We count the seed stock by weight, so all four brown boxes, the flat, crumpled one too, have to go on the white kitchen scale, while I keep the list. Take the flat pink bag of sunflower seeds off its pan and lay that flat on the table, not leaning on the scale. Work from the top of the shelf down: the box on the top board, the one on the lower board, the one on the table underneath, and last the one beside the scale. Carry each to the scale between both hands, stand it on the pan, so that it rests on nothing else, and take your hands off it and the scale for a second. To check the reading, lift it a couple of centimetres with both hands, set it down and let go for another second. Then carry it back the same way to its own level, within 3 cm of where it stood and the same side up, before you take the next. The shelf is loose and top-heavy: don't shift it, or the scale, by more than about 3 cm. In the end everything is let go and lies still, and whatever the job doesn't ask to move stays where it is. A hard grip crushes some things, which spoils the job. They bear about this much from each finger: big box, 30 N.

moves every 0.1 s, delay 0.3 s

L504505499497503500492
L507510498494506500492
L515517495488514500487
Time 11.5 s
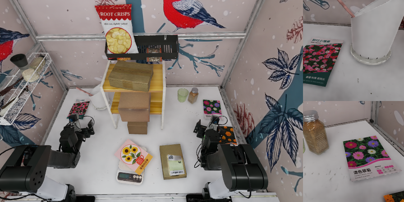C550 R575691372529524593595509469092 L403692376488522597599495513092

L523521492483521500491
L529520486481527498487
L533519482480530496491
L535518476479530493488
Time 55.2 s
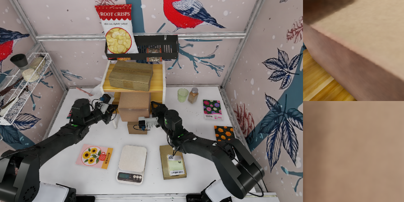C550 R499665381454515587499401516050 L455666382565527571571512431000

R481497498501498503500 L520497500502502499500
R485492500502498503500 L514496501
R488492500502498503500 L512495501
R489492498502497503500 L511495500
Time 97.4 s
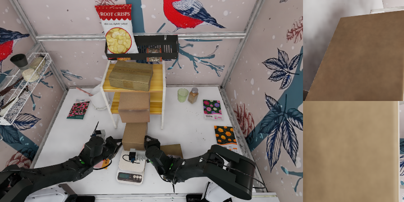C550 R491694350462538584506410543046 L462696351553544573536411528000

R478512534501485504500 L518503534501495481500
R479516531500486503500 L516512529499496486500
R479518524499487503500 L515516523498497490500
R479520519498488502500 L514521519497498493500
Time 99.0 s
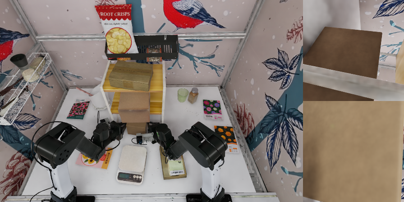C550 R493704376450540577494410543046 L462700380550528582510404527000

R548522473474509488500 L479546454471491512500
R552525470471512488500 L482550451469490512500
R559525467475509483500 L489552449471493520500
R564523464479505477500 L492553448474496528500
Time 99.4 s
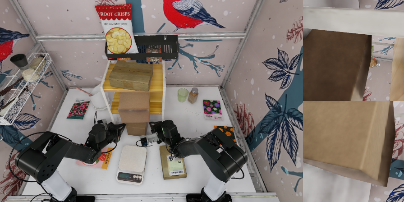C550 R497698371445546570483412545046 L461695372551532580513405529000

R572524460485498470500 L502553449479503536500
R576527456488492465500 L510548453485508541500
R578531453486493465500 L515545455487511540500
R577534450482495467500 L514544456487511538500
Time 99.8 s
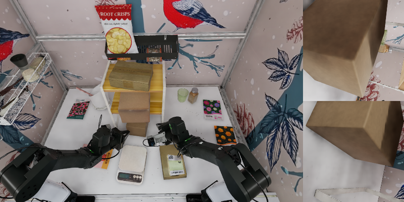C550 R508693364449557564477419554046 L469696360554544572521410539000

R568536451479501475500 L508548460487509535500
R560535454477506481500 L503551464488508533500
R547531465480509487500 L492549473490504528500
R538527474483511491500 L485544481493501525500
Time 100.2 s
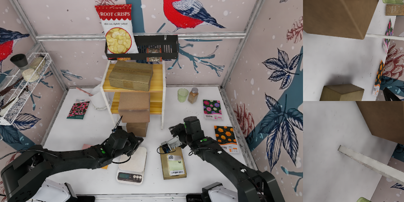C550 R526691357458568560455427551046 L489694348560555558544417533000

R529525481486510492500 L475541489494497522500
R523523483488508493500 L470539492495495521500
R520522484489507492500 L466539494495494520500
R520522485489507492500 L465539495495493520500
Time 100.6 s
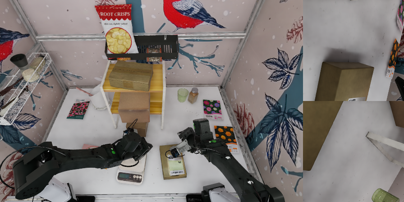C550 R535693352463575555453434558046 L499696341561562549555422529000

R520522485489508492500 L465539495495493520500
R520522485489508492500 L466538495495493520500
R519520486490507492500 L467537495495494519500
R516517489492507493500 L471532495495495516500
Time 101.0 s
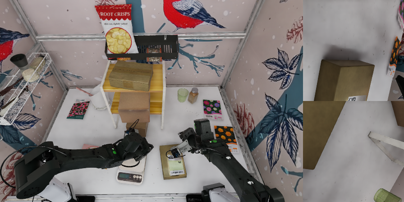C550 R535693351463575555453434559046 L499697341561562549556422529000

R512512492494505495500 L475526494496496513500
R508507495496504497500 L481519495497497510500
R504503498498502498500 L488512496497499507500
L494506498498500504500
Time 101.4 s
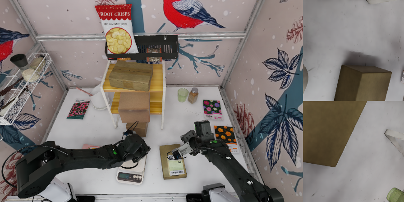C550 R539697348469580551453440565046 L494702340553569550562429532000

L498502498
R498499501
R498499502 L501498501
R498499501 L502497501
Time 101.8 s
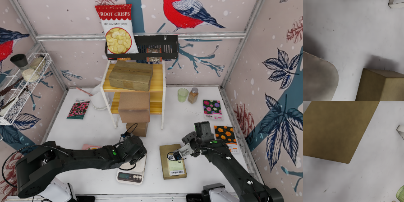C550 R541698347473583549453444568046 L490706339547574549567434535000

R498498502 L503497501
R498498502 L502497501
R499498502 L502497501
R499498502 L502497501
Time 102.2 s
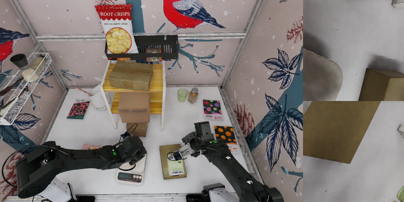C550 R541699347473583549453444568046 L490706339546574548568435535000

R499497502 L503497501
R498498502 L503497501
R501502495497501502500 L507499497501504500500
R503506489494502503500 L512501494502507502500
R502516478484510514500 L523509485504516507500
R500525467474517524500 L533517477506524512500
R500534462469521527500 L536522474506526513500
R498537460468522526500 L533522474505524512500
R494529467474517520500 L525516480504518509500
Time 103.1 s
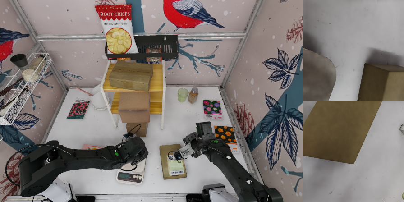C550 R542700346470584546460445574046 L494708337547575546573437528000

R492521474481512516500 L519512485503513506500
R488512483488507510500 L517506492501507503500
R486508487492505507500 L517504495500504501500
R482504489495502505500 L519501497
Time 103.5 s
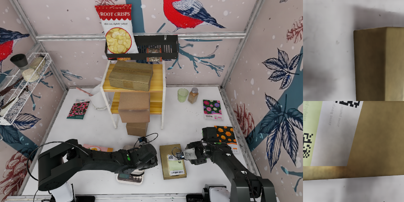C550 R543710337460587530487462592046 L504714330549578539583445507000

R480503489496499504500 L519500497500502499500
R487502491497500503500 L512502497
R488501490497499504500 L512499497
R490501489496499505500 L514495496500502496500
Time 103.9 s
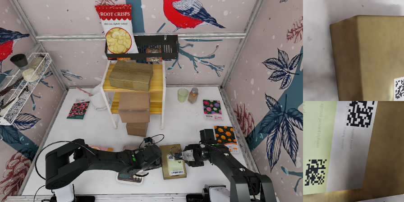C550 R540713334457587527493468594046 L509714329549578538584446503000

R490501489496499505500 L514493496500502495500
R490501489496498505500 L514493497500502495500
R490501490496498505500 L513493498501501495500
R490501490496498506500 L513493498500501495500
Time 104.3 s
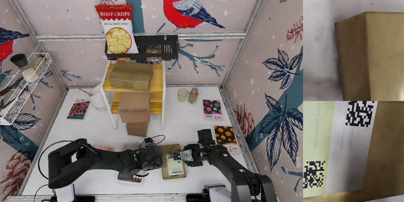C550 R540713335459587527493467594046 L509716329547580538586448503000

R491501490497498506500 L513493498500501495500
R491501490496498506500 L513493498500501495500
R491501490496498506500 L513493498500501494500
R488496487494498507500 L514488497499502494500
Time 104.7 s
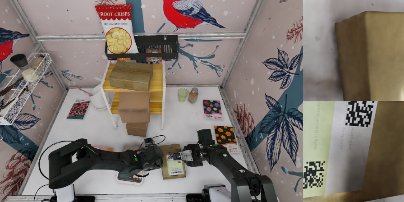C550 R540713335460587528493467594046 L509716329546580538586449503000

R485492484492498508500 L514482496499503493500
R478481486492499509500 L509470497499504491500
R472470490493499511500 L504457498500506489500
R466463498496499511500 L494448501500506488500
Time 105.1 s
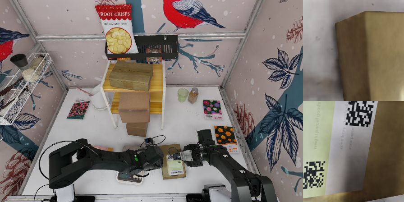C550 R540713334460587528494467594046 L509716329545581538587450503000

R463461507499501510500 L488442506502505486500
R454459514501504511500 L479443508502505487500
R448459518503507511500 L474448507503507489500
R434461521505509512500 L464455507503509490500
